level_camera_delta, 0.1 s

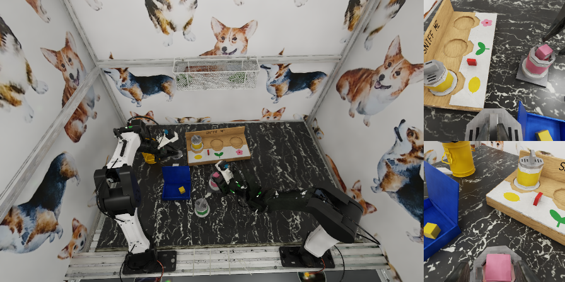R 15 761 429, -66 39 65, 70 0 71, 42. L -173 692 512, 78 59 20, 24 1 -97, 8. Camera 878, -1 77 64, 100 1 0

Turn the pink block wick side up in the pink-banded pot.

R499497507502504502499 L500500500500500500492
